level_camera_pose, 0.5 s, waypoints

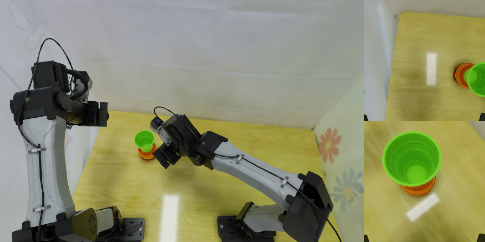R -51 676 326, -49 78 40, 64 0 77, 92. L -271 543 361, 1 88 48, 100 -1 -2, 92. Camera 852, 1 84 54, 100 -1 0
R487669331451578540564500577092 L432636340501588548600499498092

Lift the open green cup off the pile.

R473671339440566546561500579092
